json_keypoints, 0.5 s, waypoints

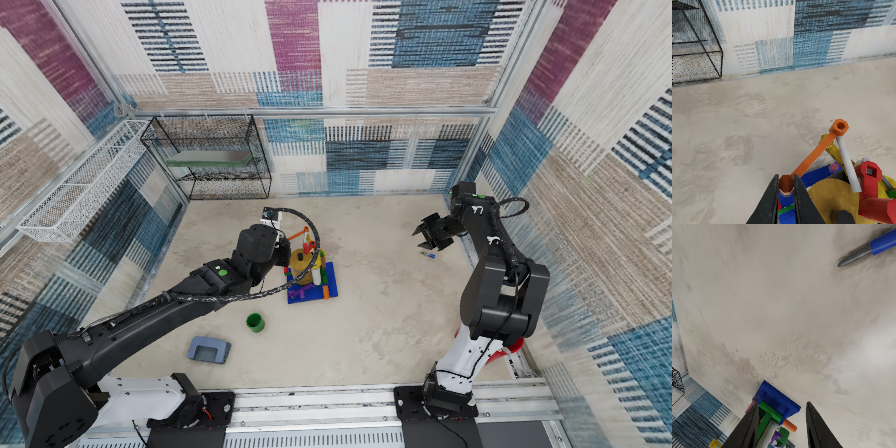R 409 -323 142, 30 40 -87, -78 -42 -46, 33. L 364 83 222, 84 -19 -52, -21 -98 1, 10. Camera -45 -60 794, 62 -1 -78, -3 -100 -1
{"right": {"points": [373.0, -371.1, 246.3, 429.1, -312.2, 154.3, 388.0, -334.5, 130.0]}, "left": {"points": [263.7, 105.7, 283.7, 360.9, 68.4, 222.1, 367.3, 98.1, 221.7]}}

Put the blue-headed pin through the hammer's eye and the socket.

{"right": {"points": [392.2, -385.2, 236.9, 440.9, -355.6, 127.9, 388.6, -361.2, 116.3]}, "left": {"points": [263.7, 105.8, 283.7, 362.1, 73.8, 222.1, 366.3, 93.3, 221.9]}}
